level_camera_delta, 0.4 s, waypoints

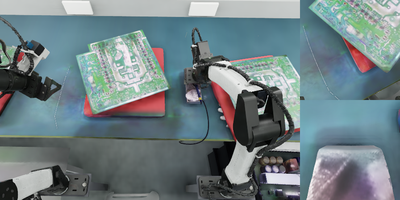R 199 748 457, 1 93 37, 100 -1 -1, 65. L -331 532 318, 27 83 48, 88 -1 -47, 91. Camera 820, 0 90 43, 100 0 0

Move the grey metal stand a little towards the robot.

R499500505503499500460 L496500494494495504501
